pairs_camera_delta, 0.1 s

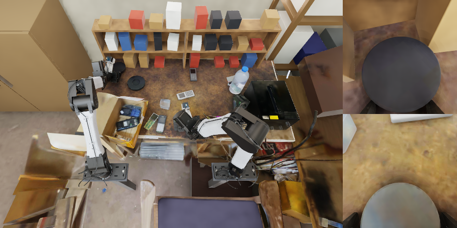R 76 35 1005, -9 -23 97, 99 -13 6, 95. L -360 -264 1164, 20 -39 90, 97 23 -11, 60. Camera 918, 0 -47 -88

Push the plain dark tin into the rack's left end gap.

L: position x=-1 y=-13 z=+21 rotation rx=+3.7 ry=-4.4 rz=-11.2 grip=+1
